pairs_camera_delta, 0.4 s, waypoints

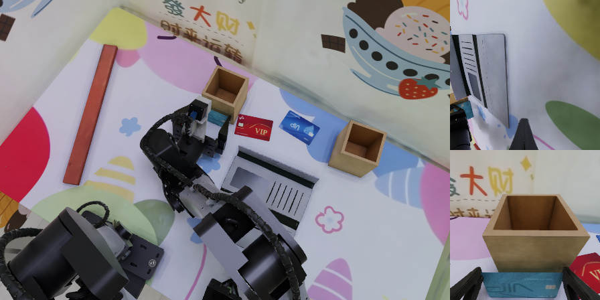R -33 -84 825, 41 -76 51, 91 40 -14, 85. L 12 266 716, 33 -28 90, -30 88 38, 0. Camera 811, 0 -31 -95

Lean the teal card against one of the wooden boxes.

R: position x=+0 y=+1 z=+1 rotation rx=+0.0 ry=-0.1 rz=-0.5 grip=+8 | L: position x=+0 y=+0 z=+0 rotation rx=-0.1 ry=+0.1 rz=-0.1
